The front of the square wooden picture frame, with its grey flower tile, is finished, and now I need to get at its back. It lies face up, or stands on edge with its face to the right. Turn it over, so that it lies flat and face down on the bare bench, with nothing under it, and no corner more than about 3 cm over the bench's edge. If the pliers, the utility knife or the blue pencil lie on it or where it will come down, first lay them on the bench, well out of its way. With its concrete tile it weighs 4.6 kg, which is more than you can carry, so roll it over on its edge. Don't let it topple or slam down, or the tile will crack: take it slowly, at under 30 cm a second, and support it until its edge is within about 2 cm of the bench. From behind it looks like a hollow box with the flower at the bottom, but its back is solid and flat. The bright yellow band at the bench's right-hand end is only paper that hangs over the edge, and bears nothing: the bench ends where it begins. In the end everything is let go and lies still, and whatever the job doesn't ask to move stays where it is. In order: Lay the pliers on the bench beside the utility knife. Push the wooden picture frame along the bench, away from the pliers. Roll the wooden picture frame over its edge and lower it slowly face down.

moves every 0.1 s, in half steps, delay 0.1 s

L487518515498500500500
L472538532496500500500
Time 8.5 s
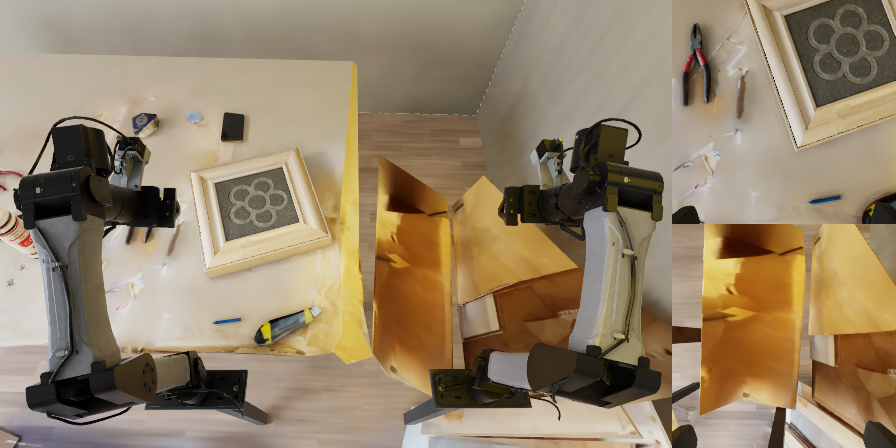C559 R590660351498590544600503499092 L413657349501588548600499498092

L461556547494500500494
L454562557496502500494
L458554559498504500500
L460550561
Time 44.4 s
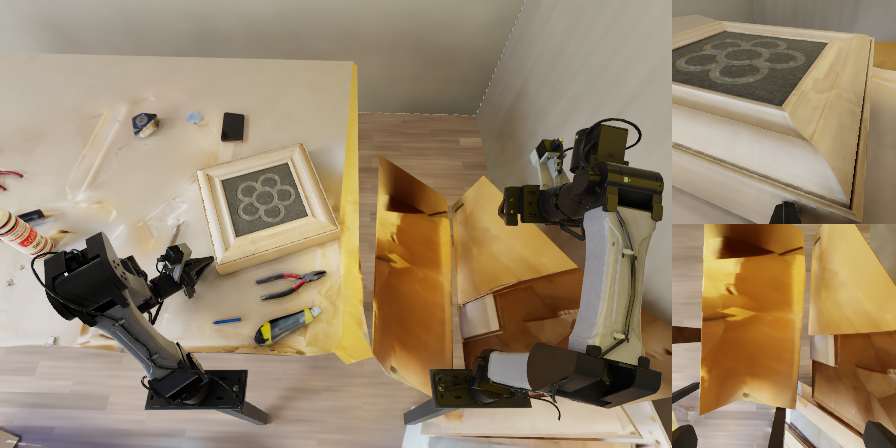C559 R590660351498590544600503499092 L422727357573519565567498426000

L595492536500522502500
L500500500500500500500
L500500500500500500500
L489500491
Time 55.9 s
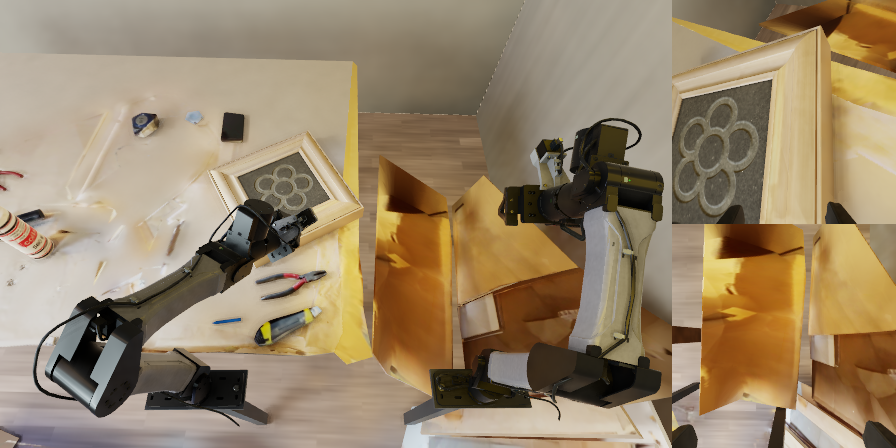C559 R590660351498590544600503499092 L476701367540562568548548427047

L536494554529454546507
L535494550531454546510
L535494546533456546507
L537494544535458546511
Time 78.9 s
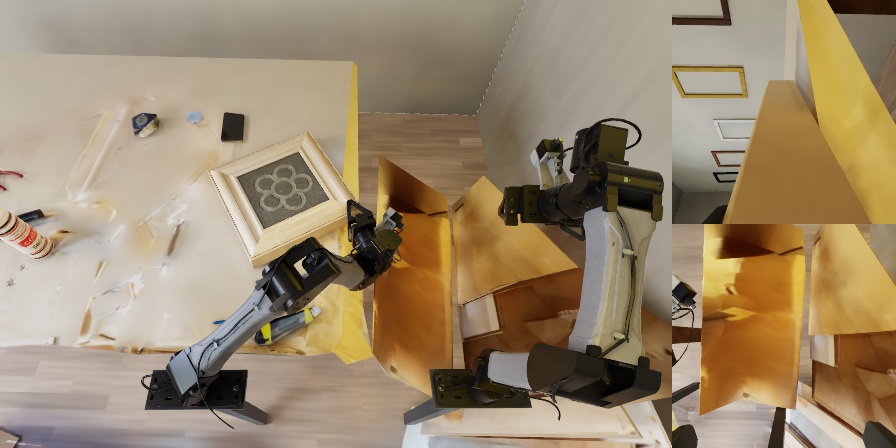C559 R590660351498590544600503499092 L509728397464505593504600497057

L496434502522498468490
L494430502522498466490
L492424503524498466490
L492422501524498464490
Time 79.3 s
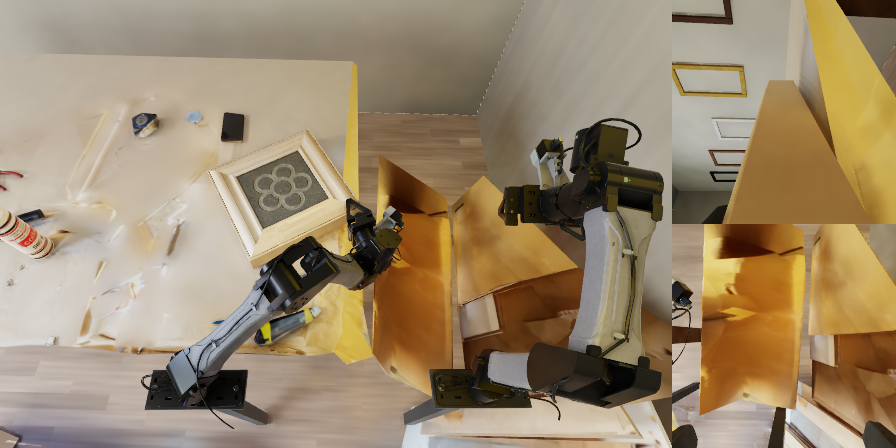C559 R590660351498590544600503499092 L509725397465505593507600498057

L490420501524498464490
L488418499524498464490
L486418499524498464490
L484418499524498464490
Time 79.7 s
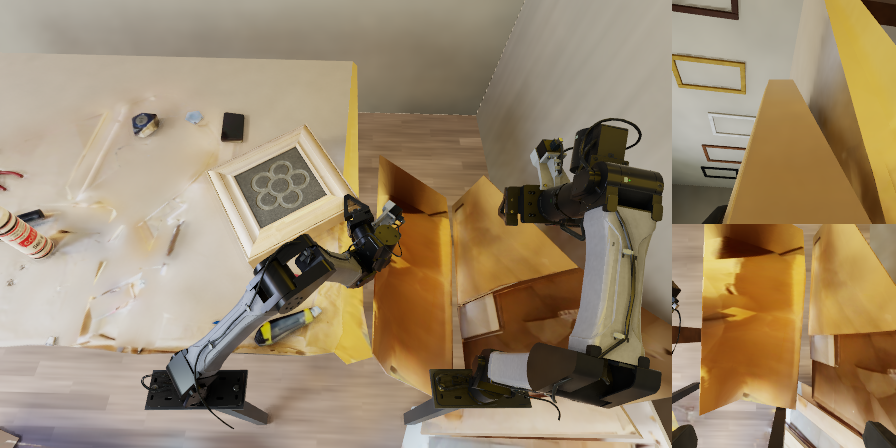C559 R590660351498590544600503499092 L508719396465504594515599502057

L482420497524498466490
L480422495524498466490
L478426493524498468490
L475426492522500468490
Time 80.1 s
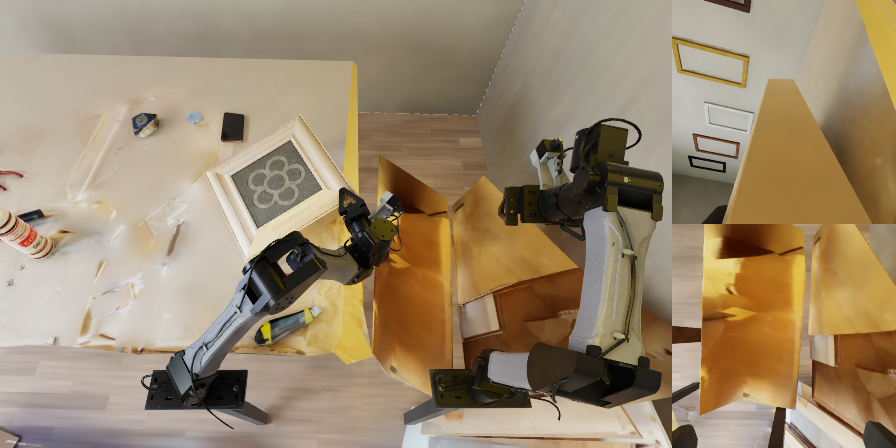C559 R590660351498590544600503499092 L505709395464502593527596508057

L473426490522500470490
L471428488520500471490
L469430488520500473490
L469436490518502475490
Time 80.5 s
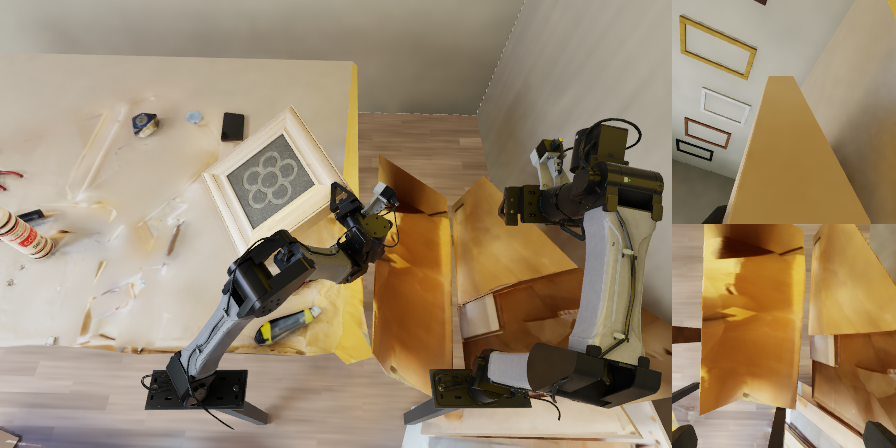C559 R590660351498590544600503499092 L501700393463500593538591515057

L471444490517504479490
L471448490515504481490
L469452488515506483490
L469456488513506485490
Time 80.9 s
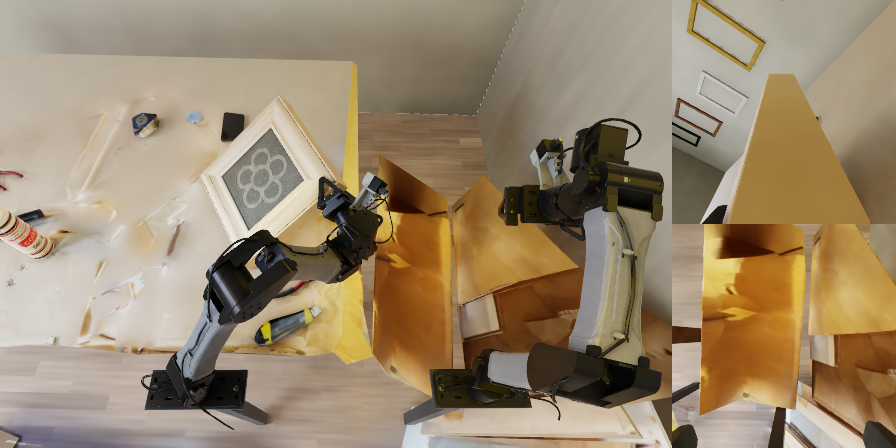C559 R590660351498590544600503499092 L494688389461498592552582524057

L469458488513506487490
L471464490511506489490
L473470490511506491490
L475474490510508493490
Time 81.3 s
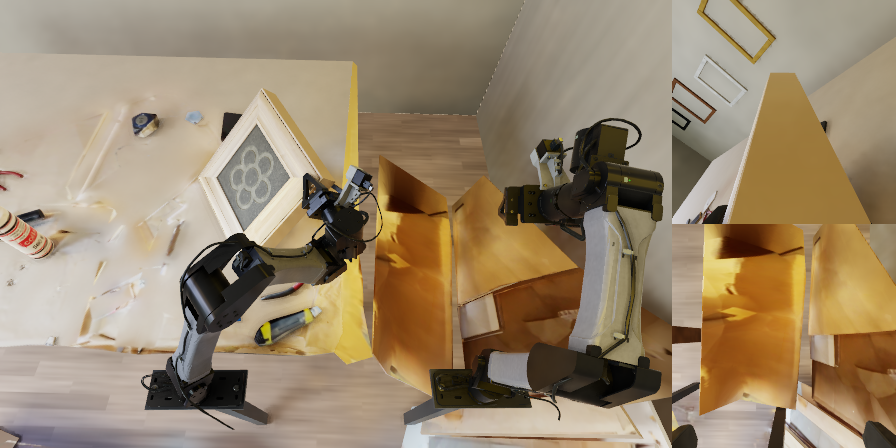C559 R590660351498590544600503499092 L486678385459496591563571532057

L475478490508510495490
L477482490508510495490
L479488489506512498490
L485494491504514502490
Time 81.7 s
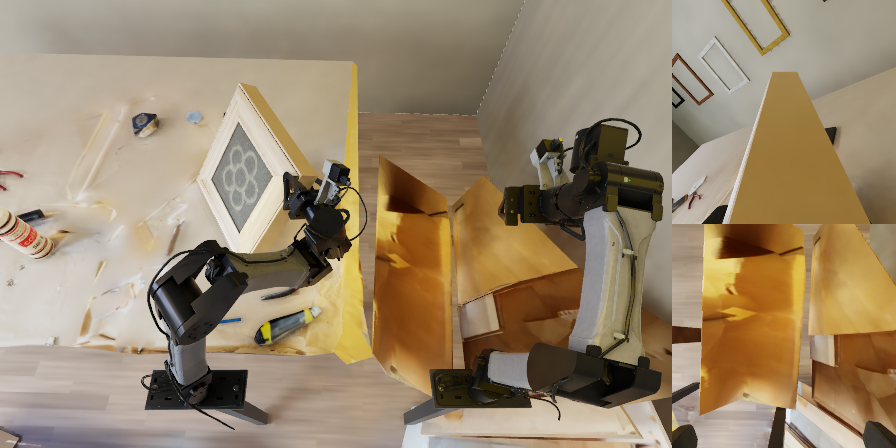C559 R590660351498590544600503499092 L478671381455495589572558539057

L493504492503518508490
L504510496499522514490
L514518501495526522490
L522522505492530529490
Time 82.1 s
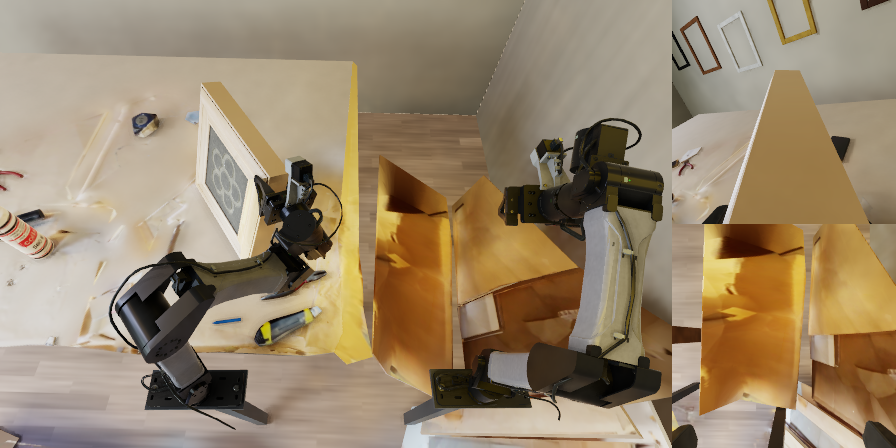C559 R590660351498590544600503499092 L462662374445494584579530554057

L533526510486536537490
L543528519483544547490
L556528528478550560490
L567528536472556568490
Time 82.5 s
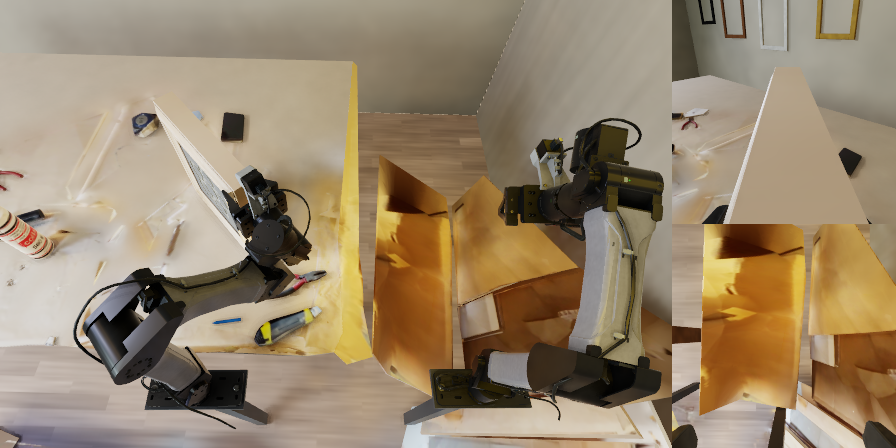C559 R590660351498590544600503499092 L448659365434497575575498566057

L569528539473558570490
L563524540474556568490
L561522544474556568490
L565524548472556568490
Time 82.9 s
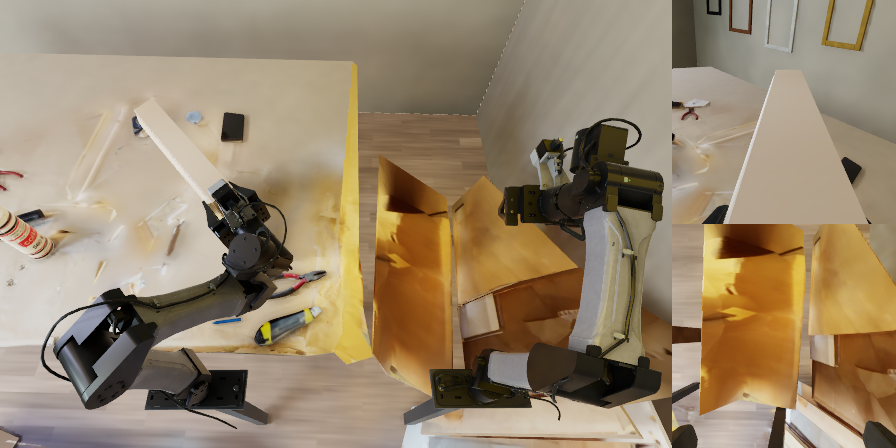C559 R590660351498590544600503499092 L441658360434496575575487565057

L574526553471558572490
L582528557467560574490
L588528562465560577490
L595528566465562579490
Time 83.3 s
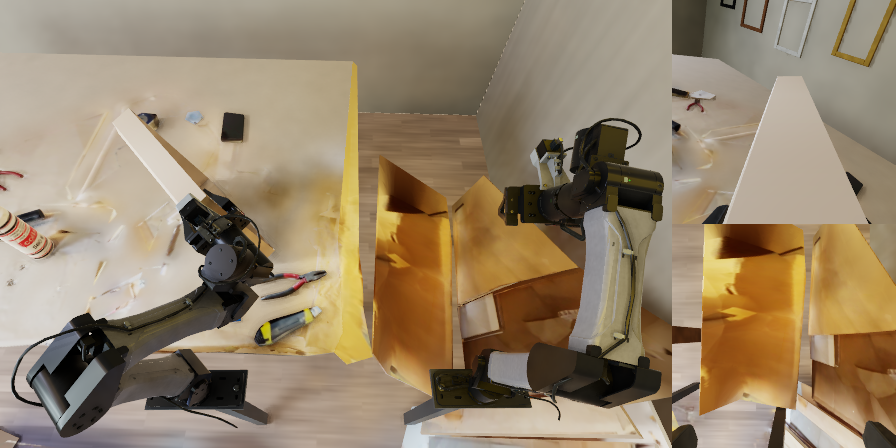C559 R590660351498590544600503499092 L430658353431496572570472566057

L597526570463562579490
L601524573461562579490
L610522579459562581490
L618522584457562583490
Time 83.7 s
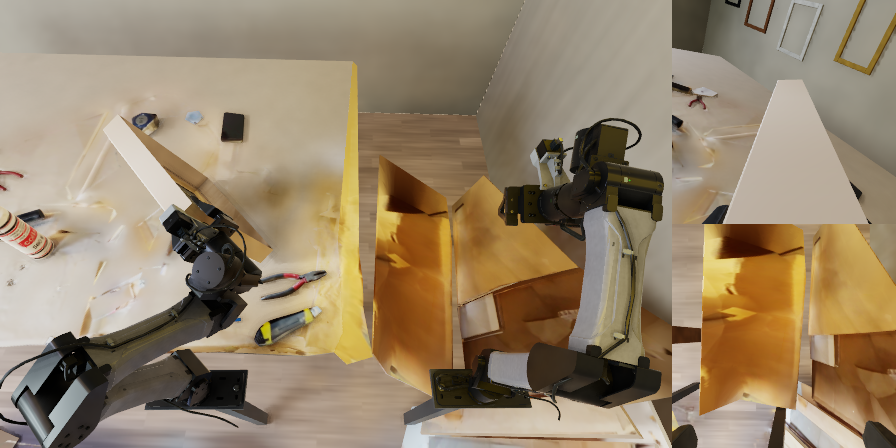C559 R590660351498590544600503499092 L425658350430495571568466565057

L624522588456562585490
L626522588456562585490
L624522588456562585490
L624522588456562585490
L624522588456562585490
L624522588456562585490
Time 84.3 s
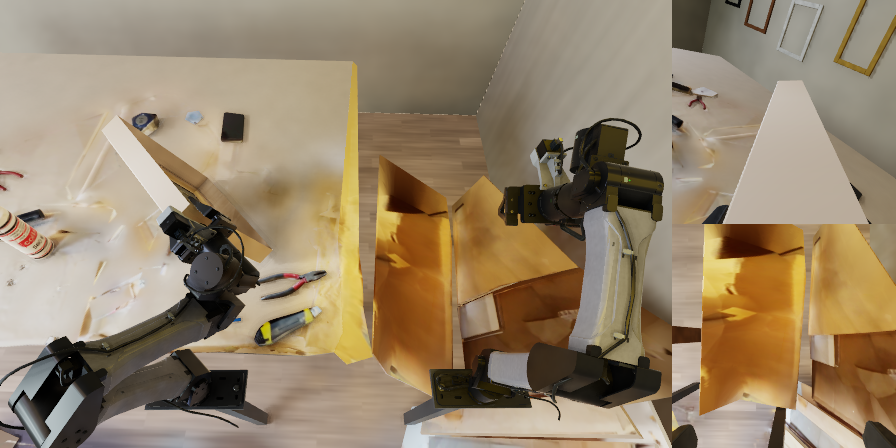C559 R590660351498590544600503499092 L425658350430495571568465564057

L624522588456562585490
L624522588456562585490
L624522588456560585490
L624522588458560585490
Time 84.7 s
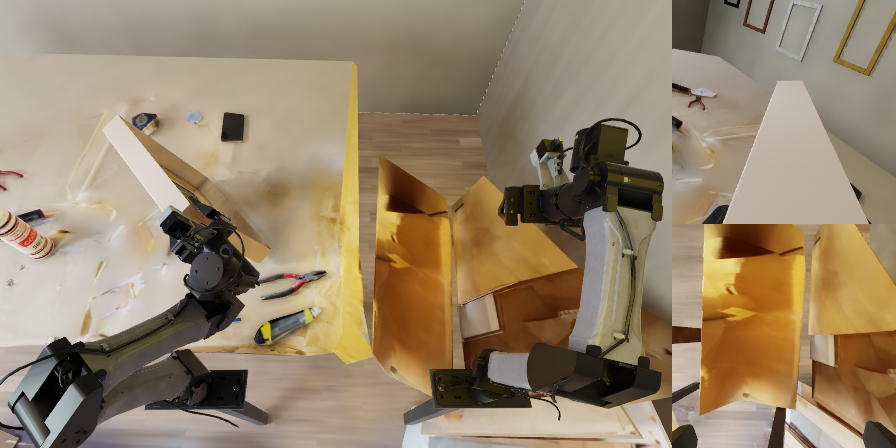C559 R590660351498590544600503499092 L425658350430495572569466564057

L624522588458560585490
L624522588457560583490
L500500500500500500490
L500500500
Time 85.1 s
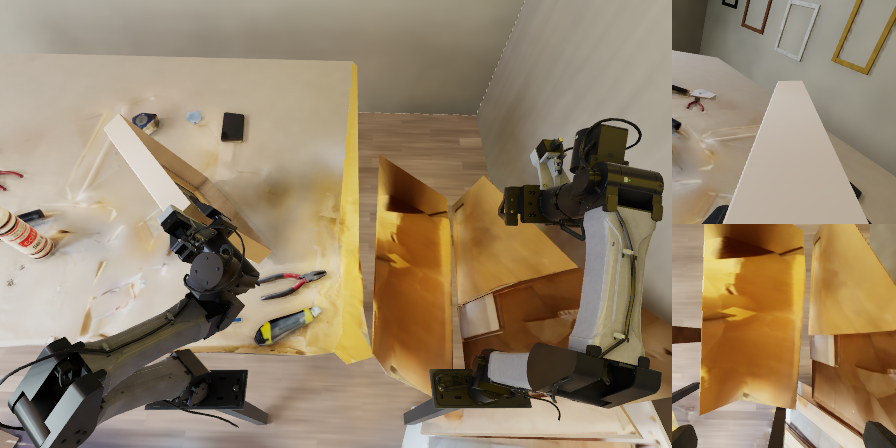C559 R590660351498590544600503499092 L425658350431495572569466564057

L517498511498504504490
L547490537487512521490
L584490562474524536490
L608486579471526540490
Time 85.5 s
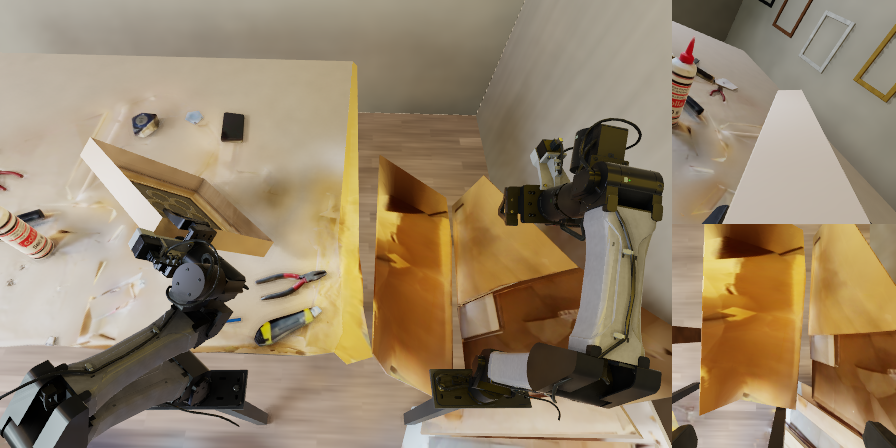C559 R590660351498590544600503499092 L416659343422498563555449566057

L609490575472526538490
L597496566476524534490
L586500558480522531490
L578502553482520529490
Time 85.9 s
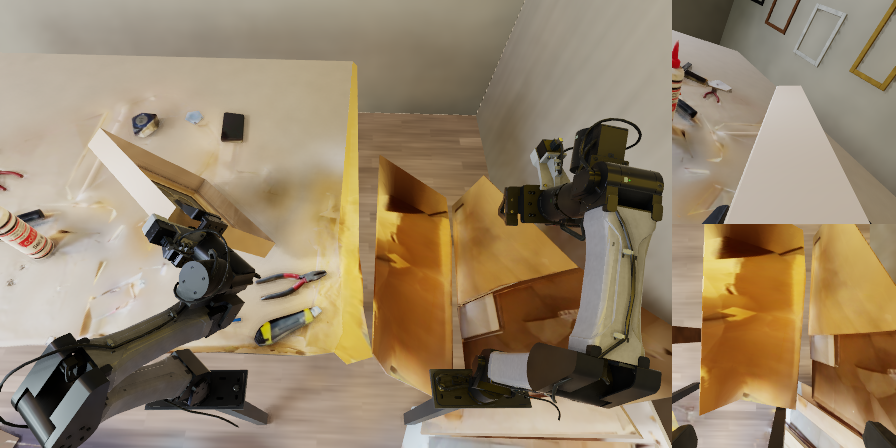C559 R590660351498590544600503499092 L421657347424498565559455567057

L576502551484520527490
L574502551484520527490
L574502551484520527490
L569504547486518527490
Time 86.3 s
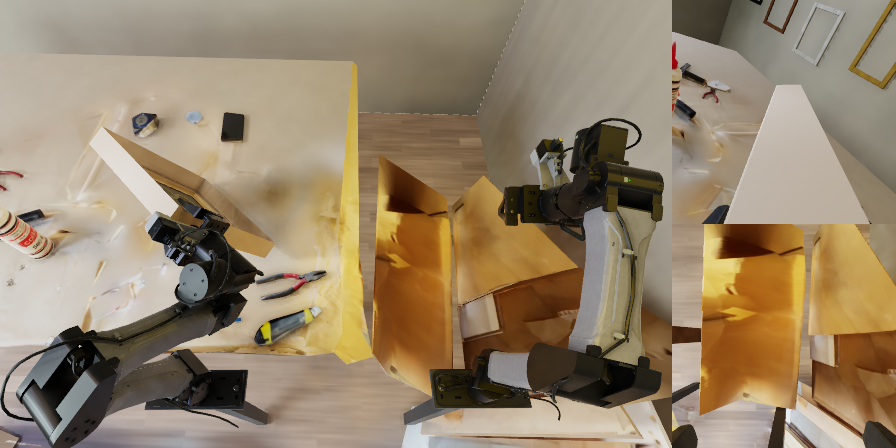C559 R590660351498590544600503499092 L422657348425498566560457567057

L557506542490516523490
L540506533493514518490
L522508523501510512490
L511508517505508508490
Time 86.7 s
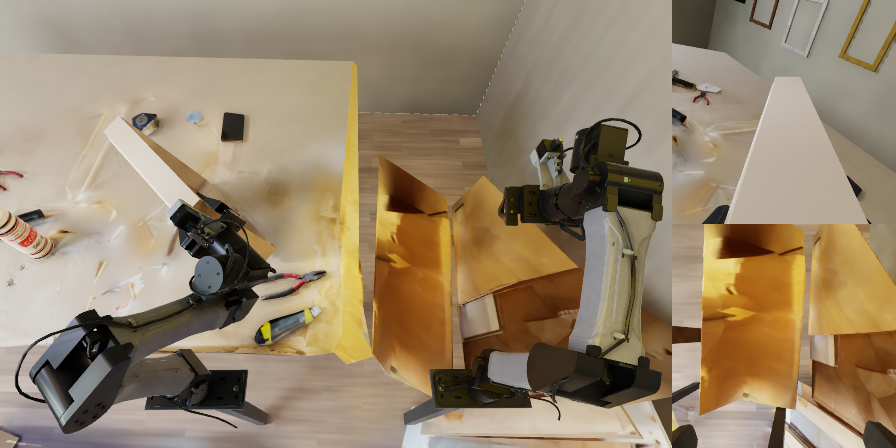C559 R590660351498590544600503499092 L429657351428498570566467567057

L513506517505508508490
L511506517505508508490
L511506517505508508490
L511506517505508508490
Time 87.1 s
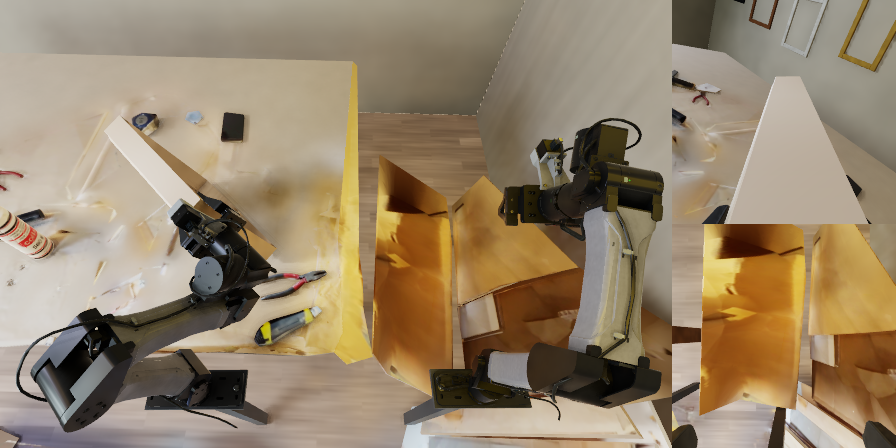C559 R590660351498590544600503499092 L429657351429498570566467567057

L511506517505508508490
L513504515502508506490
L513502513500508506490
L513502513499510508490
L511502515499510510490
L511504515497514512490
L513502515495516516490
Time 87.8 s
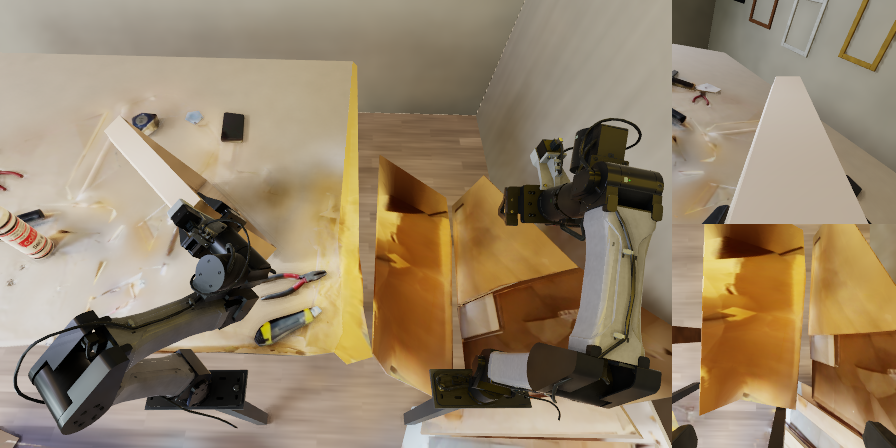C559 R590660351498590544600503499092 L429657351429498570566467567057

L513502517493520518490
L515502519491524523490
L517502521490528527490
L522500523486532531490
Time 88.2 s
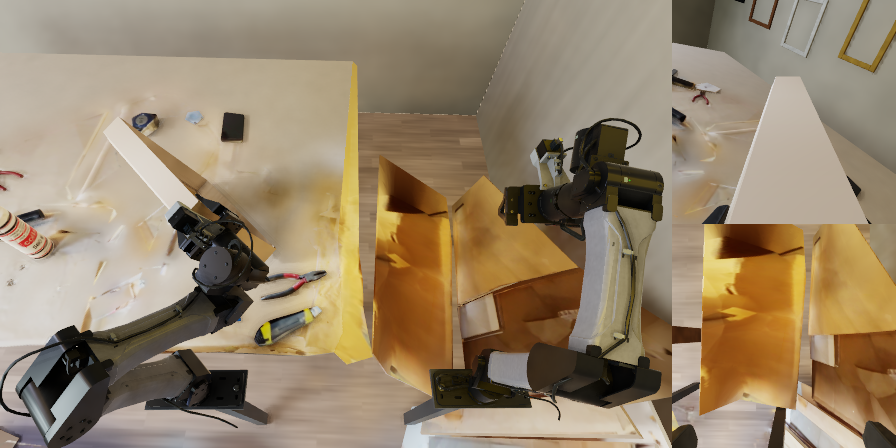C559 R590660351498590544600503499092 L428657350429498570566466566057

L524500524484536535490
L526498526483540539490
L528498528481544543490
L530500528479546546490
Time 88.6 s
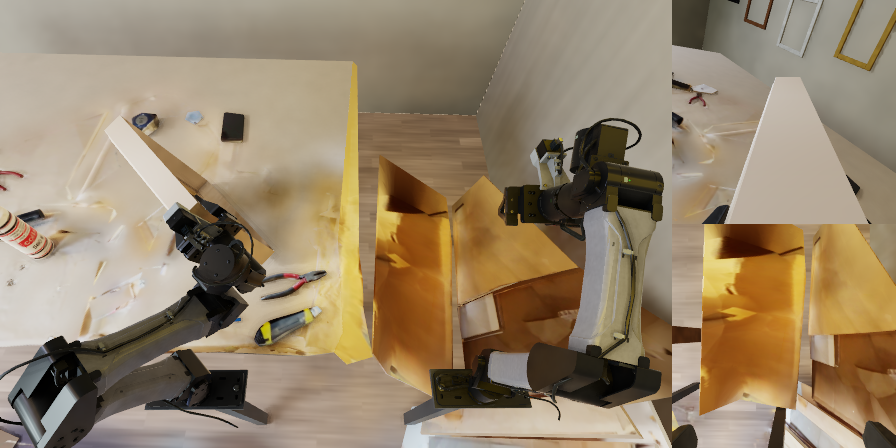C559 R590660351498590544600503499092 L428657350431497572569468565057

L530500528481546543490
L528500528481546543490
L528502526481544541490
L528504524483542539490
